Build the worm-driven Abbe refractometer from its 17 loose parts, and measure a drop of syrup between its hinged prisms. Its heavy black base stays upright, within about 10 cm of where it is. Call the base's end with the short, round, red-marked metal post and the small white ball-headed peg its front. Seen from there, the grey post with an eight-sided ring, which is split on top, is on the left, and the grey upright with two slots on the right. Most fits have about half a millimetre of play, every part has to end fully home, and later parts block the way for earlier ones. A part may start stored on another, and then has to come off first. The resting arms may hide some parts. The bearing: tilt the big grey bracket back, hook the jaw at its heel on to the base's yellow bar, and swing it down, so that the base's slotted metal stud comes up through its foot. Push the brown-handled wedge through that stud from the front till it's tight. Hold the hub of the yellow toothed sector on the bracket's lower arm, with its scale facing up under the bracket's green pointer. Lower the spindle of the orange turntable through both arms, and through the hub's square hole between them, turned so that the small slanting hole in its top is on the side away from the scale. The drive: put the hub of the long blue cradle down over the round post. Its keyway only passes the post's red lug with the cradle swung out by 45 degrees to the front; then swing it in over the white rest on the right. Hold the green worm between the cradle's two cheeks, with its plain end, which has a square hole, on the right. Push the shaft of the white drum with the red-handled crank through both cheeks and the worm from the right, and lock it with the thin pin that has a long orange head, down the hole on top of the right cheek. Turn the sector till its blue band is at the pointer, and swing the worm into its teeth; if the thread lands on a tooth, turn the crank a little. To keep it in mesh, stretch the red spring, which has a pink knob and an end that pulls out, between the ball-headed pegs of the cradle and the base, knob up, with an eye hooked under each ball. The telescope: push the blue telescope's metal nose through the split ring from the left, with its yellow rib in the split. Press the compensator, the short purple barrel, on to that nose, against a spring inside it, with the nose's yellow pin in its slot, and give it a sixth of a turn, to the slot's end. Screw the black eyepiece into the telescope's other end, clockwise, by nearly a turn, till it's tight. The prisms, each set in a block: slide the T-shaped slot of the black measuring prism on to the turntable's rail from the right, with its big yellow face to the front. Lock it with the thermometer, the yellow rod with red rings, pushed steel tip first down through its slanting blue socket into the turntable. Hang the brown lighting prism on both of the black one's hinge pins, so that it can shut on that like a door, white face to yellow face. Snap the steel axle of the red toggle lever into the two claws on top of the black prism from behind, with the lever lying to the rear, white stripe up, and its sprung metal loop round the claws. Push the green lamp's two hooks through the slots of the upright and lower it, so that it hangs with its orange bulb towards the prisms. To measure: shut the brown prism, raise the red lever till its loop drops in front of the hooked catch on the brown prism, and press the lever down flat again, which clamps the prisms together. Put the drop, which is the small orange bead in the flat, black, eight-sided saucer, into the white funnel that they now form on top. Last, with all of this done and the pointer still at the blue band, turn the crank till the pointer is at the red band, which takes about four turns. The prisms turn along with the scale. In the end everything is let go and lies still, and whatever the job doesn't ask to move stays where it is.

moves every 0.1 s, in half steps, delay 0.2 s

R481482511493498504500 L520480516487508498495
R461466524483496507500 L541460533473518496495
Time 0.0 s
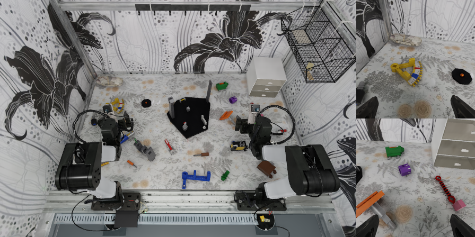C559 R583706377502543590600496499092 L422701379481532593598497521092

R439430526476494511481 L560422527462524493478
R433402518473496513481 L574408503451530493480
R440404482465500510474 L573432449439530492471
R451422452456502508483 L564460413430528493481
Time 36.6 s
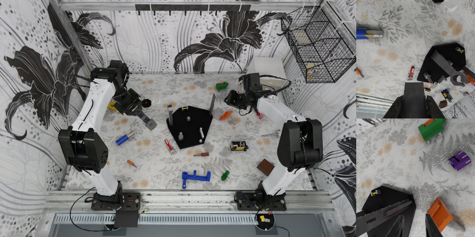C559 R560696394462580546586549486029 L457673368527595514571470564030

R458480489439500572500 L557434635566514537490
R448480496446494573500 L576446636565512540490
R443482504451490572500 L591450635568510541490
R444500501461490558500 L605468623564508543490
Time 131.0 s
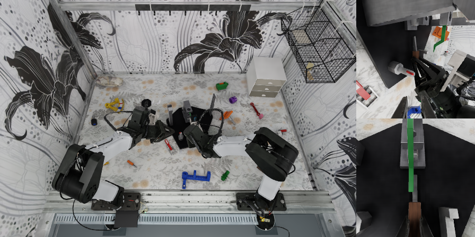C559 R518721361485572568597499522014 L492702352578558525556418515016

R489490513
R485484510503498505490
R484484509505498504490
R484484509505498504490
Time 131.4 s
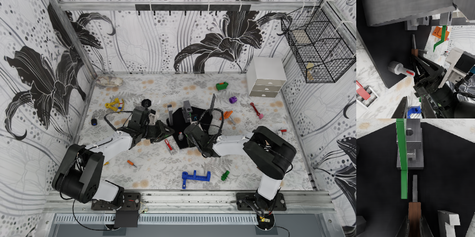C559 R519723362486572567598499522014 L492702352578558525556418515016

R487484509505500504490
R486486508
R488486507
R489486508
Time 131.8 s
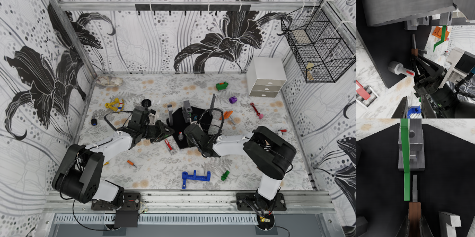C559 R518722362485572568597499522014 L492702352578558525556418515016

R489486508
R489486508
R488486507
R488486507
R489486508
R489486508
R489486508
R489486508
R489486508504500507490
R489486508504500507490
R488488507503500505490
R491490505
R491490505
R491490505
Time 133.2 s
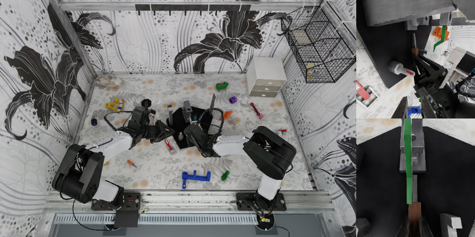C559 R518722363484571568597500522014 L492702352578558525556418515016

R491490505
R491490505
R491490505
R491490505
R493492504
R496496502
hold
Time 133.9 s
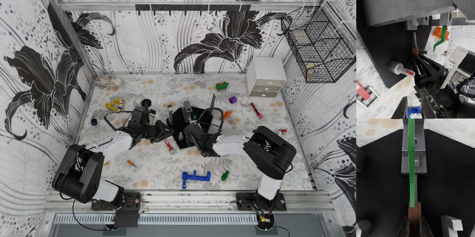C559 R517721363484571569597501522014 L492702352578558525556418515016

hold
R497498504
R497500506
R497500511501498502490
R498502513
R499502510
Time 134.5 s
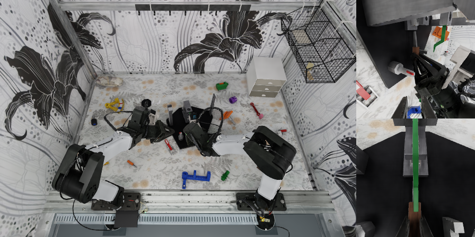C559 R516720364483570569597502523014 L492702352578558525556418515016

R497500506
R497498504
R497498504
hold
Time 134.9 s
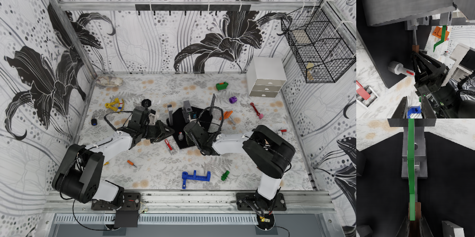C559 R516721365483570569597502523014 L492702352578558525556418515016

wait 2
R498500508
R497500511501498502490
R498500508
R500500504
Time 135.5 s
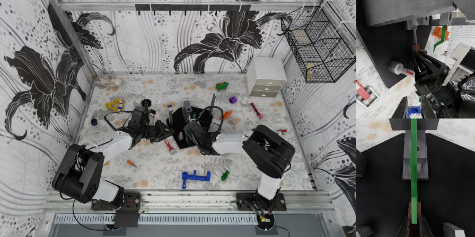C559 R516721366482570569597502523014 L492702352578558525556418515016

hold
hold
hold
hold
